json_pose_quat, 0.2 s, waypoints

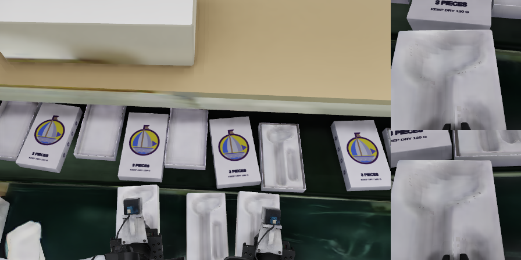R 151 -135 64, 74 -5 -67, -5 -100 2, 10. L 154 141 73, 73 10 -68, 12 -99 -1, 10. Camera -23 2 857, 48 3 -88, 5 -100 -1
{"right": {"position": [0.151, -0.135, 0.064], "rotation": [0.018, 0.915, -0.018, 0.403], "gripper": 0.010}, "left": {"position": [0.154, 0.141, 0.073], "rotation": [0.032, -0.914, -0.054, -0.401], "gripper": 0.010}}

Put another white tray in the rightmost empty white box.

{"right": {"position": [0.151, -0.132, 0.067], "rotation": [0.006, 0.914, -0.018, 0.406], "gripper": 0.007}, "left": {"position": [0.154, 0.140, 0.073], "rotation": [0.033, -0.912, -0.051, -0.405], "gripper": 0.007}}
